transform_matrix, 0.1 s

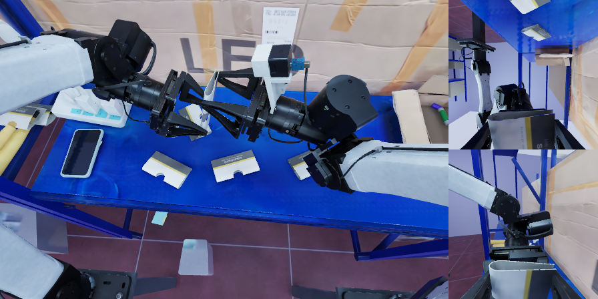R 315 43 264, 24 96 18, 97 -24 -2, 62. L 314 68 192, -16 -92 -36, 99 -17 0, 65. Camera 49 2 559, 47 6 -88, 6 -100 -3
right matrix: -0.021 0.972 0.236 0.315 -0.176 -0.236 0.956 0.043 0.984 -0.021 0.176 0.264; gripper: 0.062
left matrix: 0.063 0.985 -0.159 0.314 0.357 -0.171 -0.918 0.068 -0.932 0.001 -0.363 0.192; gripper: 0.065

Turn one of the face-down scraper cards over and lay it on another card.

right matrix: -0.024 0.971 0.237 0.315 -0.176 -0.238 0.955 0.043 0.984 -0.019 0.176 0.264; gripper: 0.045
left matrix: 0.047 0.985 -0.165 0.311 0.346 -0.171 -0.922 0.067 -0.937 -0.013 -0.349 0.196; gripper: 0.060
